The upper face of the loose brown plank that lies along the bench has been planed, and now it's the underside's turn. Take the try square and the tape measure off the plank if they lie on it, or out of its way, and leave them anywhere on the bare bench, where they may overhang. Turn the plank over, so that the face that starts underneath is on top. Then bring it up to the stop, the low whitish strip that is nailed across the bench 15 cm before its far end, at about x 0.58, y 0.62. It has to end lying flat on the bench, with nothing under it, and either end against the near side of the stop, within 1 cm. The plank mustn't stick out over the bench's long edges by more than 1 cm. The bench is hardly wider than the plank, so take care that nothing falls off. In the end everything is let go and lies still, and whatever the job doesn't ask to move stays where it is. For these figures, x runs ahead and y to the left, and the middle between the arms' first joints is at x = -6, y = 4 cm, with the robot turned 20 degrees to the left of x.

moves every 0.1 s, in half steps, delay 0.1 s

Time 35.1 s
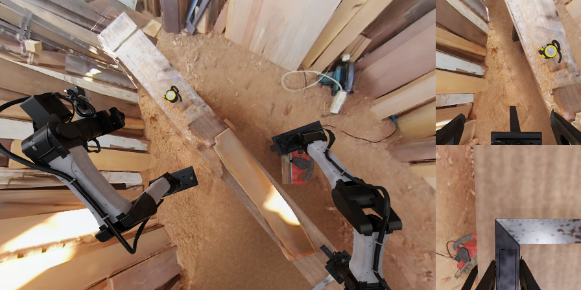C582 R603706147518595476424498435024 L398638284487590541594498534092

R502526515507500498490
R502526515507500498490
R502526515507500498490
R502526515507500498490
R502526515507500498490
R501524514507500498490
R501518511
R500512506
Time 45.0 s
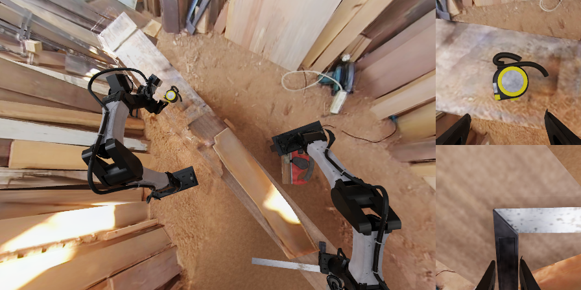C582 R592705149497598480400499507024 L418691322536585540576498435079

R551432497483402495490
R551440497481406494490
R548454497481416494490
R547470496483422495490
R542482495483438495490
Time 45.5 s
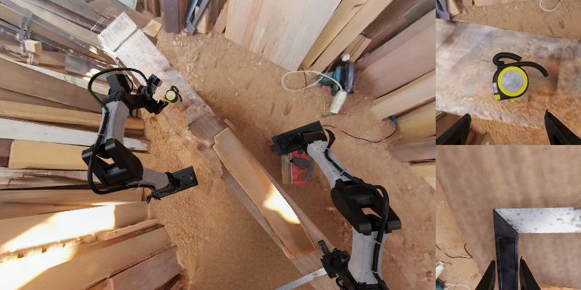C582 R598706151511598482410502457024 L418691322536585540576498435079

R538498494486448495490
R532506497490464496490
R528512501493474496490
R524516506496482496490
R520518510499486499490
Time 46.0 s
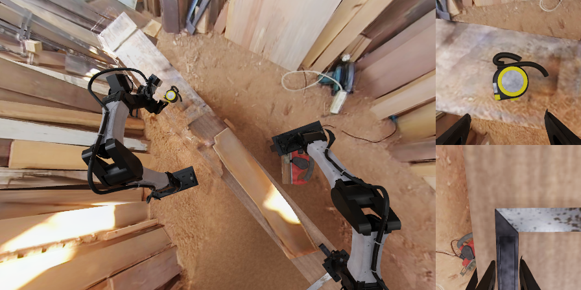C582 R601706149517596478421500439024 L418691322536585540576498435079

R516518515503488500490
R516518515503488500490
R516518515503488500490
R516518515503490500490
R516518515503490500490
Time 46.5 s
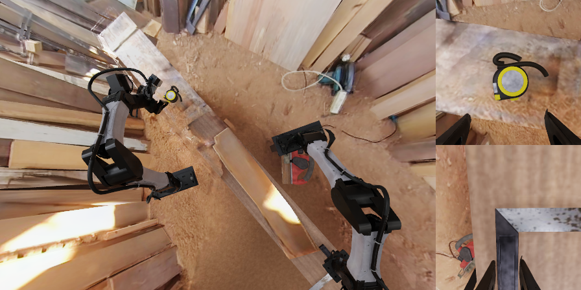C582 R601706148518596477422499438024 L418691322536585540576498435079

R516518515503490500490
R516518515503490500490
R516518515503490500490
R515516516504490498531
R514516515504490498531
R515508511503490500521
R514490502499492499500
R513486501499492499500
